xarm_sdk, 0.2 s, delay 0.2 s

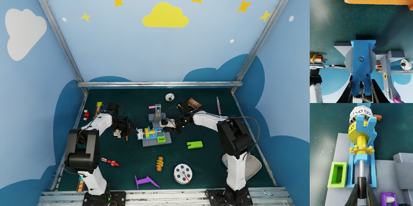R 358 -8 60, -1 72 -69, 98 13 12, 15. L 337 165 97, 10 -70 -71, 99 13 1, 28. Camera -112 78 906, 63 -3 -78, -2 -100 2
right.set_servo_cartesian([358.1, -7.6, 59.7, 169.9, -45.2, 104.9])
right.set_gripper_position(136)
left.set_servo_cartesian([336.8, 165.0, 96.5, 179.4, 45.0, 97.1])
left.set_gripper_position(265)

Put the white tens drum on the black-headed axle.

right.set_servo_cartesian([357.2, 7.9, 60.4, 169.3, -45.3, 104.8])
right.set_gripper_position(0)
left.set_servo_cartesian([336.8, 165.0, 96.5, 179.3, 45.1, 96.9])
left.set_gripper_position(0)
